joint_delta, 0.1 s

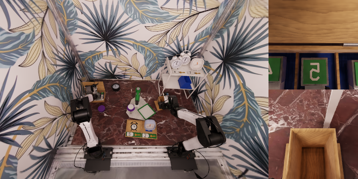R joints 11 87 40 6 0 1, 390 -233 76, 72 13 -68, 18 -98 0, 85. L joints 15 119 73 -6 7 9, 498 421 23, 61 4 -79, 7 -100 0, 20. Camera -94 68 887, 62 -3 -79, -1 -100 3

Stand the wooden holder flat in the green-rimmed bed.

R500537511526501499501 L500500500500500500486
